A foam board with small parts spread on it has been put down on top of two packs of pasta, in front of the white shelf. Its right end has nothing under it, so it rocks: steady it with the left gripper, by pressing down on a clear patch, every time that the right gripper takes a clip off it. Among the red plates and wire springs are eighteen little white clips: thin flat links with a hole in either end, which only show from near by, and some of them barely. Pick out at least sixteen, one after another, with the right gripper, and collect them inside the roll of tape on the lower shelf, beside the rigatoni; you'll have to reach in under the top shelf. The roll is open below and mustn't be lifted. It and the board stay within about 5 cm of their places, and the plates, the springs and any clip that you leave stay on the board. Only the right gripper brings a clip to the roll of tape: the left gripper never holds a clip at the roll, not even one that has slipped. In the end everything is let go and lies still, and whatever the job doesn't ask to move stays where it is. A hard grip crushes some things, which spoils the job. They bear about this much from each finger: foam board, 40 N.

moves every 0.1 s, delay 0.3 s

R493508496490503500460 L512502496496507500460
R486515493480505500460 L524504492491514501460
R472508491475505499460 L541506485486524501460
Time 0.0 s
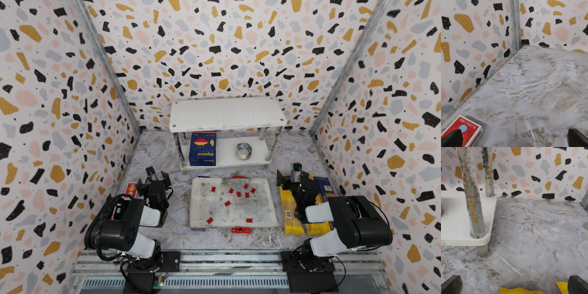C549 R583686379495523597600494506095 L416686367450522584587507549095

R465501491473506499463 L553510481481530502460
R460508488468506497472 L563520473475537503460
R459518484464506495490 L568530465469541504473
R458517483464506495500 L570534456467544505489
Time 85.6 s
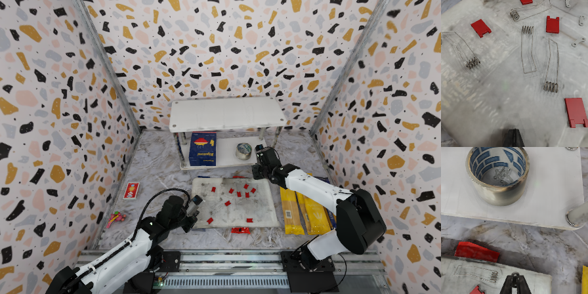C549 R542679385488566575598496519006 L475701329554569549568500426000

R481480556519508510500 L499502499
R480511548497502506500 L499502499
R483513540484499504500 L499502499
R487515534477498502500 L499502499
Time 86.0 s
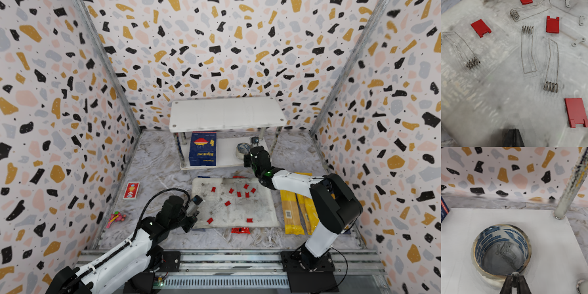C549 R536676402492539592599497510006 L475701329554569549568500426000

R493511520479499500500 L499502499
R496511508482499498500 L499502499
R498512498487499498500 L499502499
R499508497492500499500 L499502499
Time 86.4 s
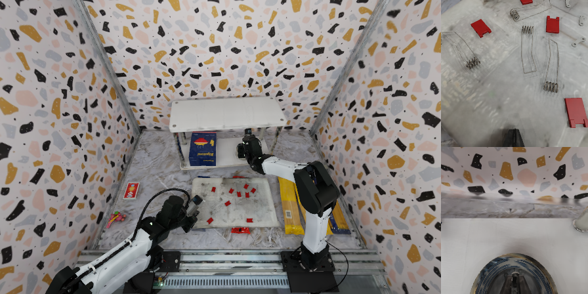C549 R531681416491550586599500511006 L475701329553569549568500426000

L499502499
R498493504 L499502499
R497489507503502503500 L499502499
R496487508504502503500 L499502499
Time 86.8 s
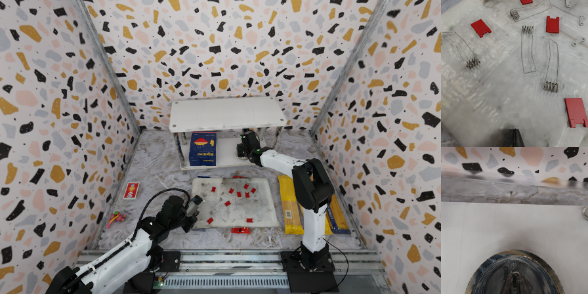C549 R531686415492563577599497513006 L475701329553569549568500426000

R496488508504502503500 L499502499
R498492505503501502500 L499502499
R499496503 L499502499
R499498502 L499502499
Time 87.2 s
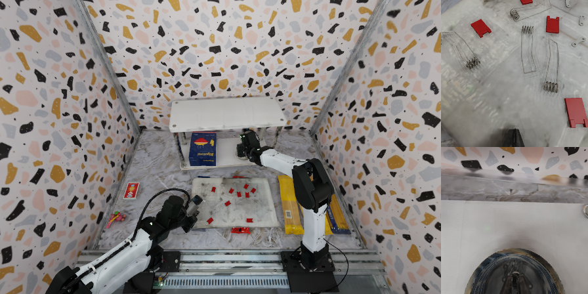C549 R531684416492563577599498512006 L475701329553569549568500426000

R500499502 L499502499
R500498502 L499502499
R500498501 L499502499
L499502499
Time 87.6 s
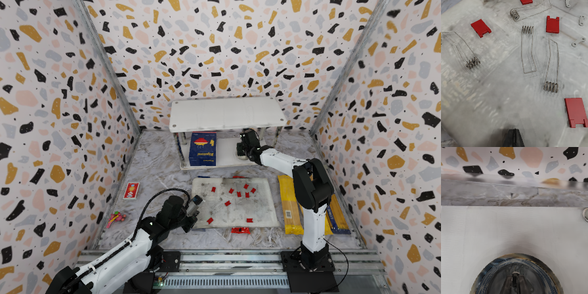C549 R531684416491563577599499512006 L475701329553569549568500426000

L499502499
L499502499
L499502499
R505511492495500497500 L499502499
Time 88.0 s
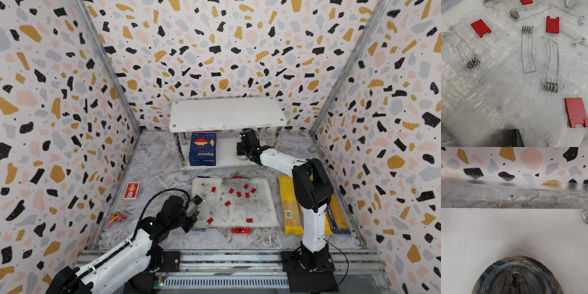C549 R530683417491562578599499512006 L475701329553569549568500426000

R509521483489500494500 L499502499
R504510492495500497514 L499502499
R499497502502500501506 L499502499
R494468505514503513500 L499502499
R492444505524507523500 L499502499
R496461479511510526500 L499502499
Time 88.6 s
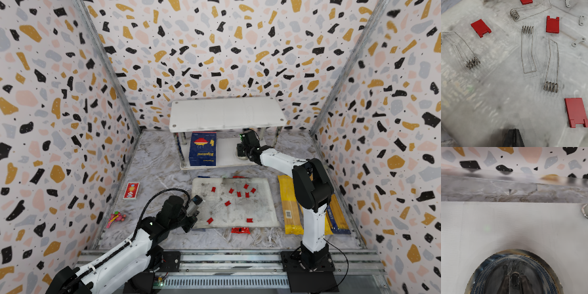C549 R531685416493564576599498511016 L475701329553569549568500426000

R500474458498511528500 L499502499
R501485436486513528507 L499502499
R502499421478514528507 L499502499
R503513409469517525500 L499502499
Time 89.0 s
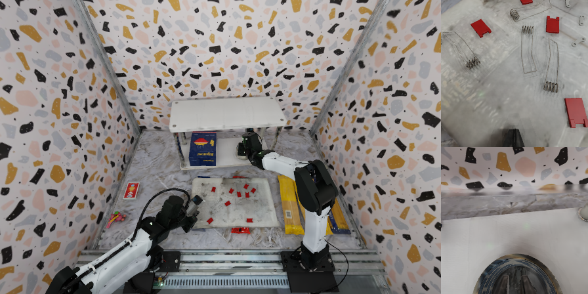C549 R532679413489555583599516503012 L475701329553569549568500426000

R504522402462520522500 L499502499
R500524404459522519500 L499502499
R499525405456524518500 L499502499
R499537405453527512500 L499502499
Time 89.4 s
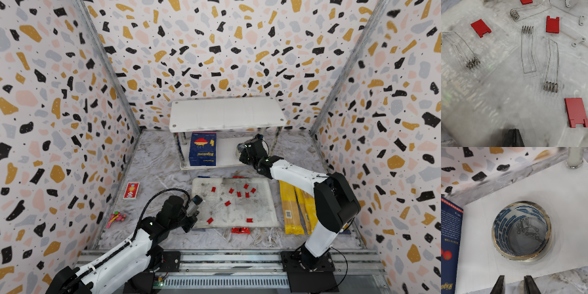C549 R531678390485567572590539483018 L475701329553569549568500426000

R498543407450529508500 L499502499
R497540414451529504500 L499502499
R497540419452528502500 L499502499
R496529439462523502500 L499502499
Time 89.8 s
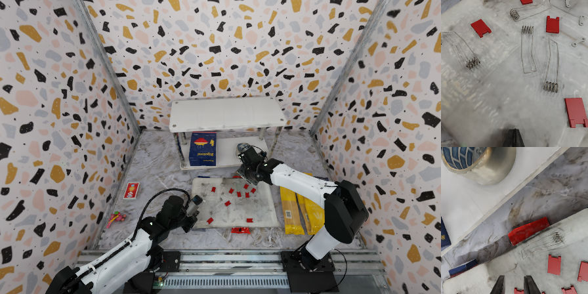C549 R528685369485586548578540452018 L475701329553569549568500426000

R494517457473518503500 L499502499
R496505474484511502500 L499502499
R499501482489506501500 L499502499
R503500484492503499500 L499502499
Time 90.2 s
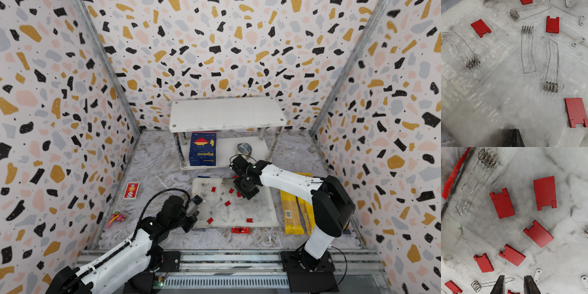C549 R524696350488598514560518422018 L475701329553569549568500426000

R504501485493501498500 L499502499
R505501486494500498500 L499502499
R506501486494500497500 L499502499
R505501488495499497500 L499502499
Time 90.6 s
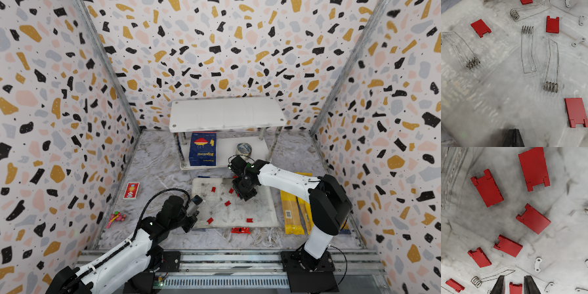C549 R522696349485598511555517418018 L475701329553569549568500426000

R504501491496499498500 L499502499
R503500495 L499502499
R502500498 L499502499
L499502499
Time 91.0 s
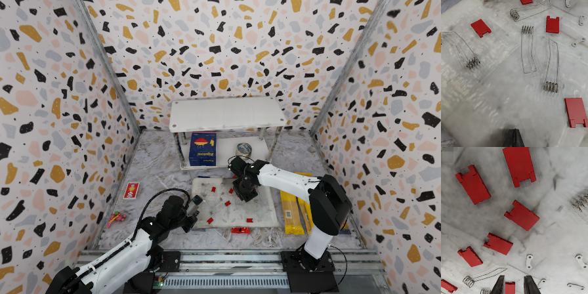C549 R523696346487599506555513418018 L475701329553569549568500426000

L499502499
L499502499
L499502499
R502510499499499498500 L499502499
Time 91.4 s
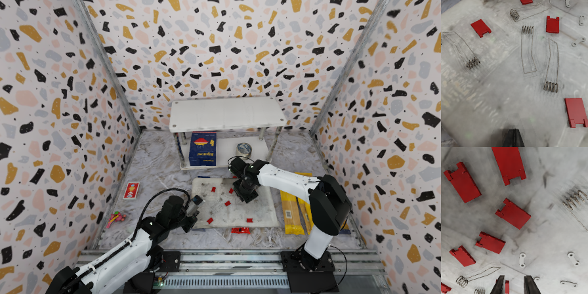C549 R523697345487599505555511417018 L475701329553569549568500426000

R504520496496497495500 L499502499
R505528495494497493500 L499502499
R507532494493498492500 L499502499
R506526494495499494500 L499502499
R505520495496499495500 L499502499
R505516496497499496487 L499502499
R505515496497499496487 L499502499
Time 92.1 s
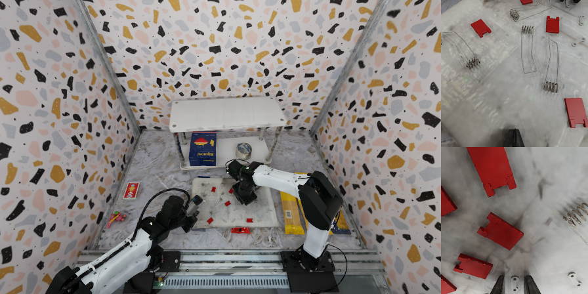C549 R524703344493600499557503418018 L475701329554569549568500426000

R506512494497499497494 L499503499
R506508493497499497500 L499503499
R501482504507498504500 L498503499
R496456514516497510500 L499503499
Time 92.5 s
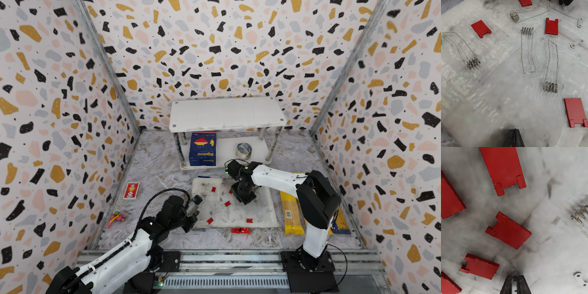C549 R524704345493600500557504418006 L475701329554569549568500426000

R499447536531488508505 L499502499
R502446557544481505500 L499502499
R503450577552478500500 L499502499
R504451590555479498500 L499502499
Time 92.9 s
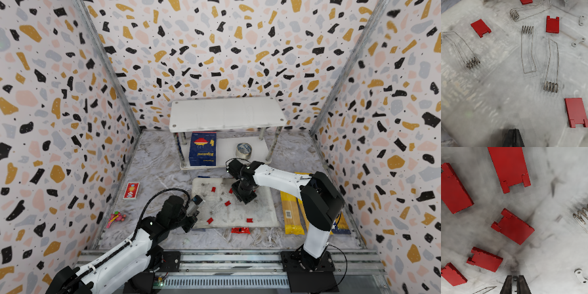C549 R523699347489599506558511419006 L475701329554569549568500426000

R503440599559482498500 L499502499
R502428600563483499500 L499502499
R503432595562485495500 L499502499
R505440591560486491500 L499502499
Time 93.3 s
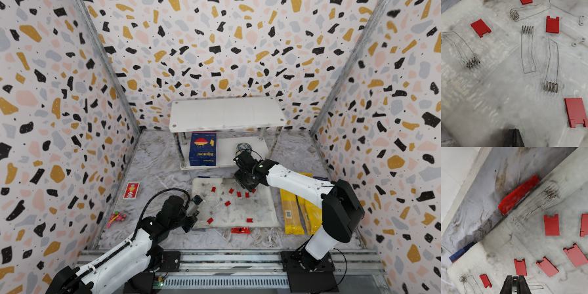C549 R524685369479585548573546449006 L475701329554569549568500426000

R507448583554488484500 L499502499
R509458576548489477500 L499502499
R510489562529488467500 L499502499
R511511552514488459500 L499502499
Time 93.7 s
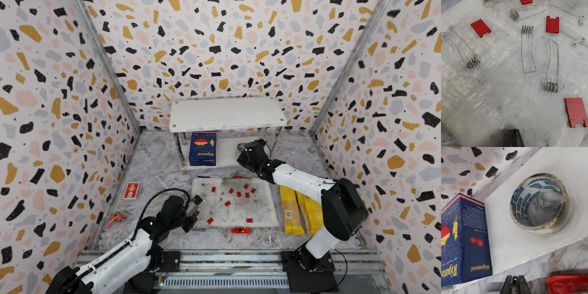C549 R526673393474558577580558484006 L475701329554569549568500426000

R509514542503490461500 L499502499
R509516531496492464500 L499502499
R507518516492495471500 L499502499
R506522506490497476500 L499502499
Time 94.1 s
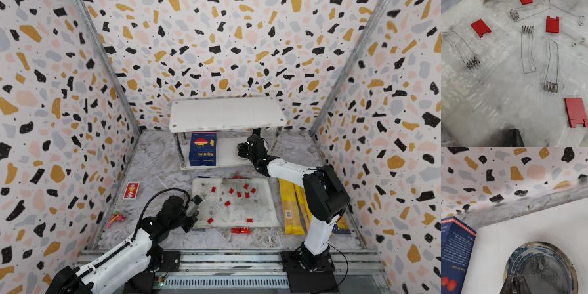C549 R529676411479548585595532506006 L475701329554569549568500426000

R506519500492499484500 L499502499
R506514498495500490500 L499502499
R505505500499500495500 L499502499
R502498503502500497500 L499502499
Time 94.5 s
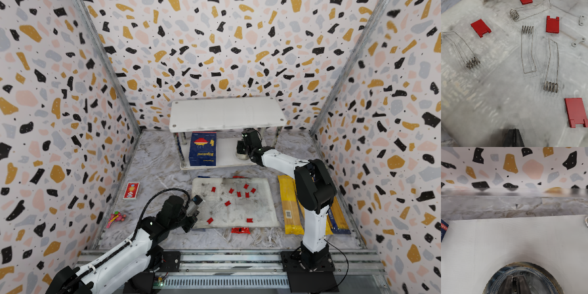C549 R530681417488559580599506511006 L475701329554569549568500426000

R501496505503501499500 L499502499
R500495506503501500500 L499502499
R500495505503501500500 L499502499
R499495505 L499502499
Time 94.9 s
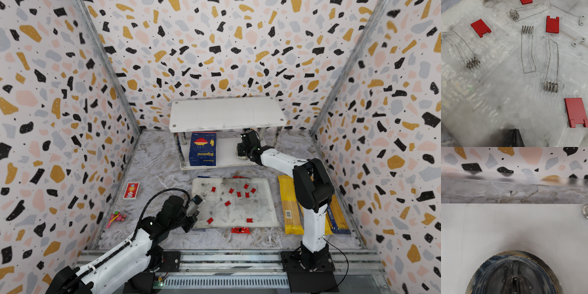C549 R531685416492564577599499511006 L475701329554569549568500426000

R499496504 L499502499
R498497503 L499502499
R499498502 L499502499
R499498501 L499502499
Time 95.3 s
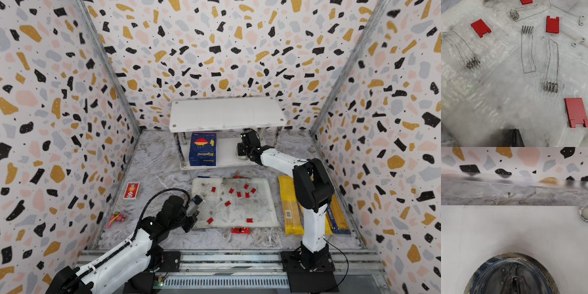C549 R532684416493563577599499511006 L475701329554569549568500426000

L499502499
L499502499
L499502499
R504510492494500497500 L499502499
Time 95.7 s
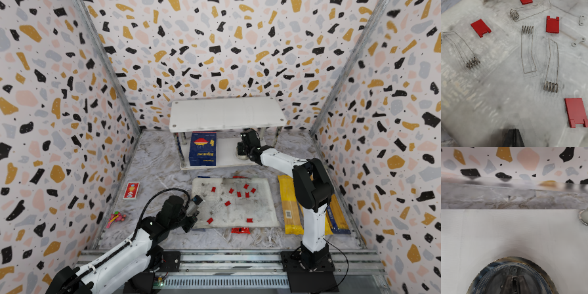C549 R532683417492562578599499510006 L475701329553569549568500426000

R508520484489500494500 L499502499
R504510492495500497514 L499502499
R498497503502500502505 L499502499
R494465510518500506500 L499502499
R491438513531501508500 L499502499
R499450488527500506500 L499502499
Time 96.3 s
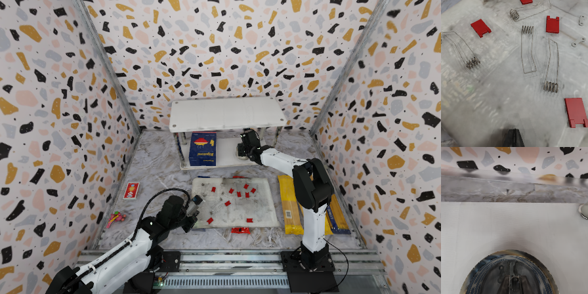C549 R532685416493564577599498511015 L475701329553569549568500426000

R506460463521499504500 L499502499
R516479438506499502508 L499502499
R521494425495499502508 L499502499
R523510414479498501505 L499502499
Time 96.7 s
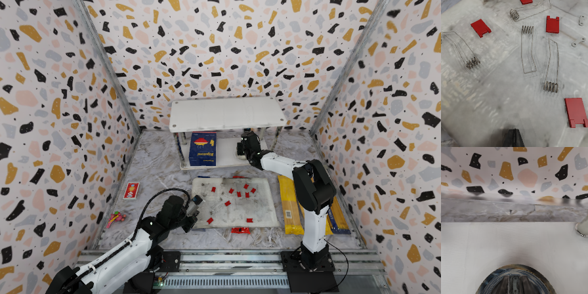C549 R531679416491550586599499511011 L475701329553569549568500426000

R525527405466497500500 L499502499
R524532403457497500500 L499502499
R524536401451498500500 L499502499
R526541401448500498500 L499502499
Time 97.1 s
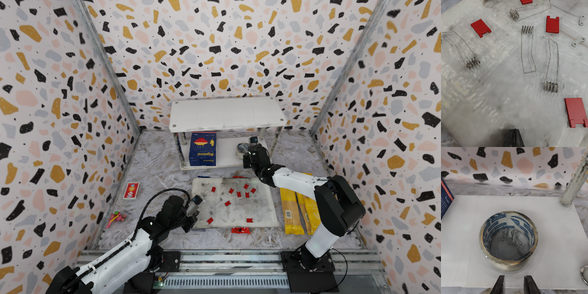C549 R536677394489554584599500513018 L475701329553569549568500426000

R527541401446502498500 L499502499
R524541408448504496500 L499502499
R522542413450506495500 L499502499
R516533433461505496500 L499502499
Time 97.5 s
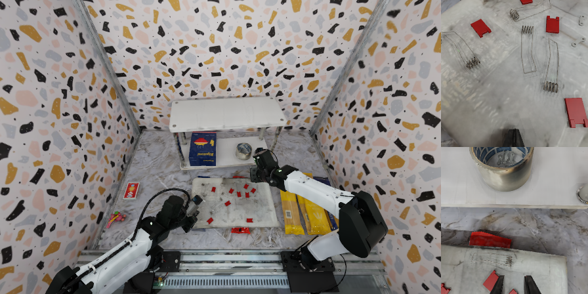C549 R543686367488585551599505514018 L475701329553569549568500426000

R512526450472504497500 L499502499
R508513467483503498500 L499502499
R507506477489502499500 L499502499
R507505481491502499500 L499502499
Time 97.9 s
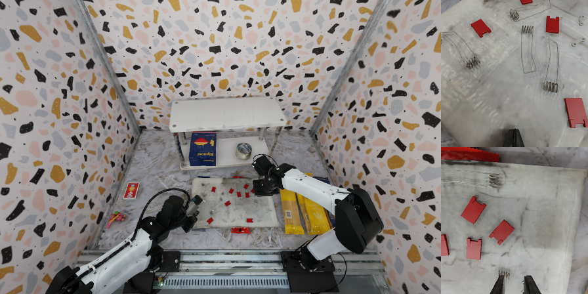C549 R546695351493598520599506509018 L475701329553569549568500426000

R507504482492501499500 L499502499
R507504483492501499500 L499502499
R507504483493501498500 L499502499
R507504486494501498500 L499502499
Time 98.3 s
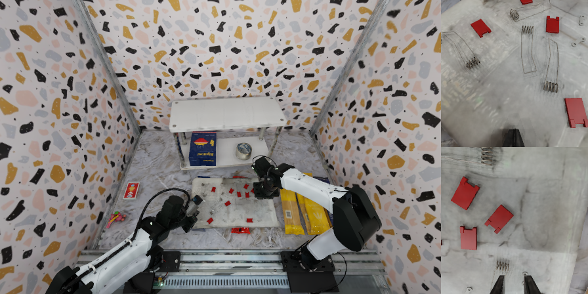C549 R547697348493599514599506508018 L475701329553569549568500426000

R506503489495501499500 L499502499
R504502493497501499500 L499502499
R502501496 L499502499
L499502499
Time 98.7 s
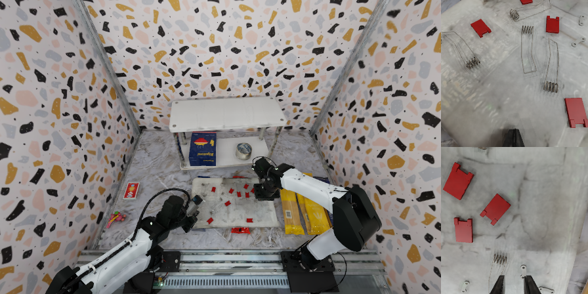C549 R548697345494599510600506507018 L475701329553569549568500426000

L499502499
R500498501 L499502499
R499498502 L499502499
R499498502 L499502499
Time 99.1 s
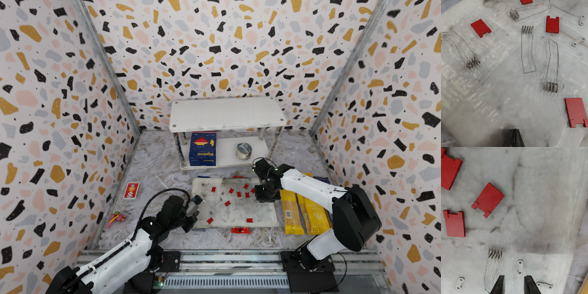C549 R548698344495600507600505506018 L475701329553569549568500426000

R499498502 L499502499
R499498502 L499502499
R500498502 L499502499
R500499502 L499502499
R500498502 L499502499
R503509499498500498500 L499502499
R507519496494500496500 L499502499
R508526494491500494500 L499502499
R509532492489500493500 L499502499
R507529492490499493500 L499502499
R506523493492499495500 L499502499
R504515496495499497487 L499502499
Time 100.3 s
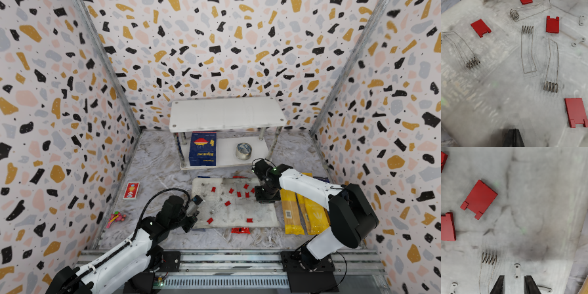C549 R549701343497600503600503505018 L475701329553569549568500426000

R503511497496499497487 L499502499
R503507498498499498494 L499502499
R503504498 L499502499
R497478511510499504500 L498502499
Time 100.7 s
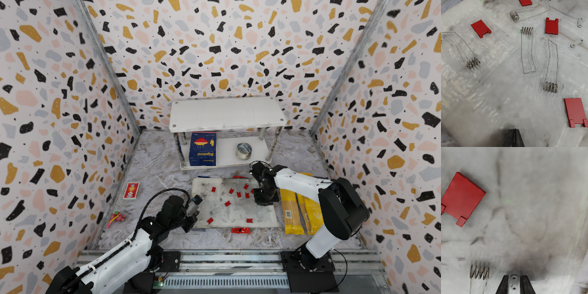C549 R550706342500600498600500505009 L475701329554569549567499426000

R490451524522498511500 L498502499
R484443543533497511505 L499502499
R481448556537496509500 L499502499
R477455571541497506500 L499502499
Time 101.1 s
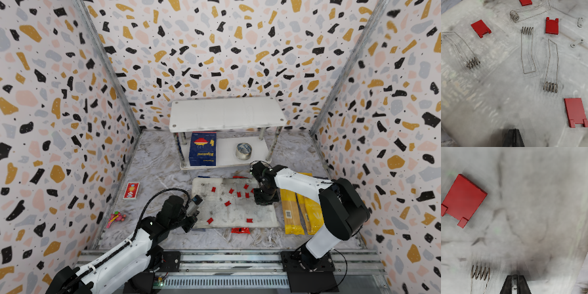C549 R549703343498600501600502505006 L475701329554569549568499426000

R475455580544498505500 L499502499
R473455584548499504500 L499502499
R473456585550500504500 L499502499
R474451583552502505500 L499502499
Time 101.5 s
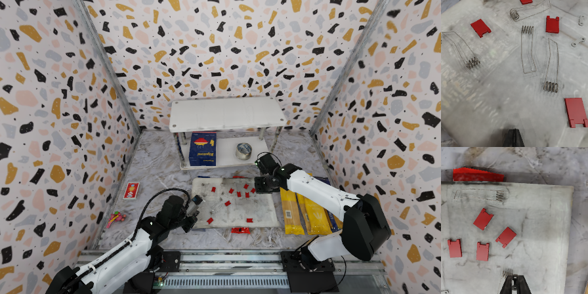C549 R545688357488593535599509509006 L475701329554569548568499426000

R476448580553504505500 L499502499
R480443577552506506500 L499502499
R482437574551508508500 L499502499
R486459567539507506500 L499502499
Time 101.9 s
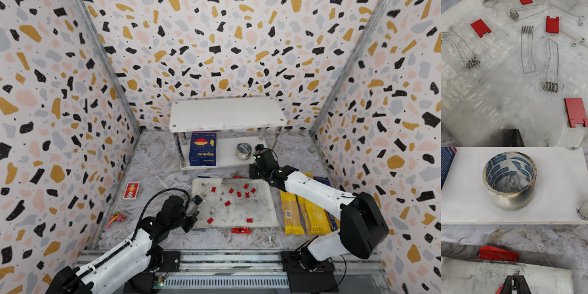C549 R539677379484568571599508514006 L475701329554569548568499426000

R488482561527506503500 L499502499
R490515553504503499500 L499502499
R494540546485500496500 L499502499
R495533540479498496500 L499502499
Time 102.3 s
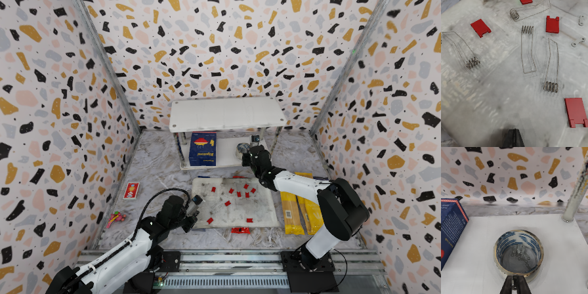C549 R532670401487535593599506512006 L475701329554569548568499426000

R494528533477497497500 L499502499
R496526517479497495500 L499502499
R498529504480498493500 L499502499
R500530496484498494500 L499502499
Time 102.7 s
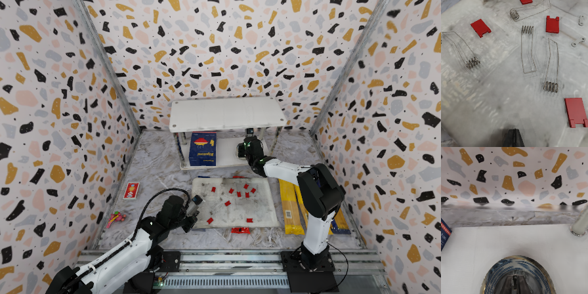C549 R531676414490544589599503510006 L475701329554569548568499426000

R500527496489499496500 L499502499
R499520499494499498500 L499502499
R498513502 L499502499
R497510505 L499502499
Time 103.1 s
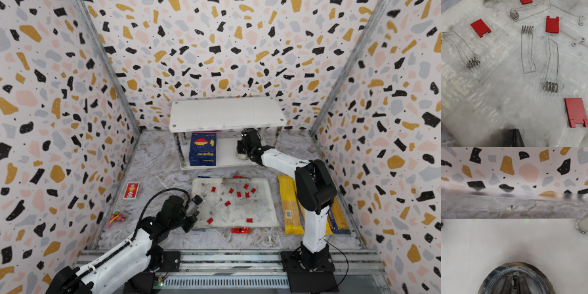C549 R531680416492559580599499511006 L475701329554569548568499426000

R497508505 L499502499
R497506505 L499502499
R498501505 L499502499
R498496505 L499502499
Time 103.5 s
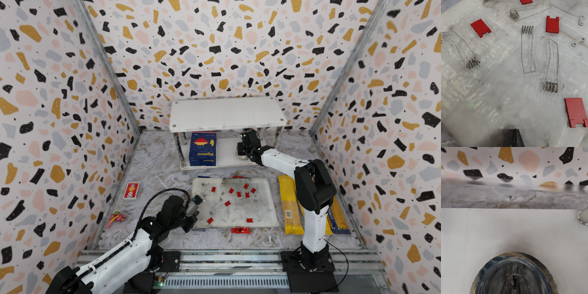C549 R531682415492562578599498511006 L475701329554569548568499426000

R499495504 L499502499
R499496503 L499502499
L499502499
L499502499
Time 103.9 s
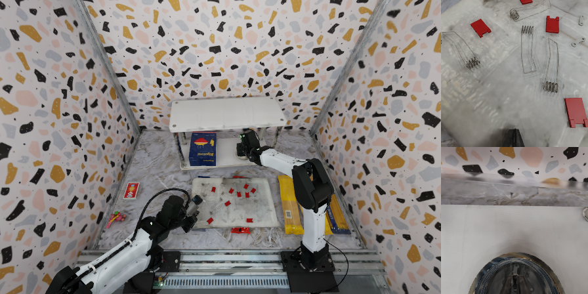C549 R531684416492562578599499512006 L475701329554569548568499426000

L499502499
L499502499
L499502499
R505512491494501496500 L499502499
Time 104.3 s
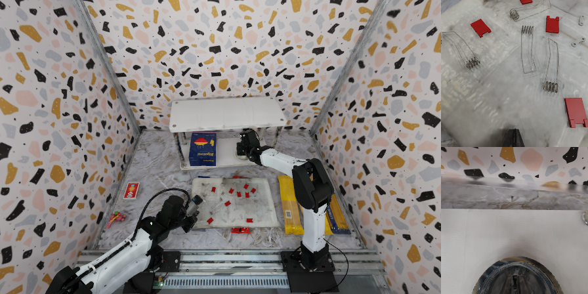C549 R530683417491561579599499512006 L475701329553569548568499426000

R510522482488500493500 L499502499
R505511491494500496514 L499502499
R498496503502500501506 L499502499
R493466509517497501500 L499502499
R490441512529493500500 L499502499
R490454485523484491500 L499502499
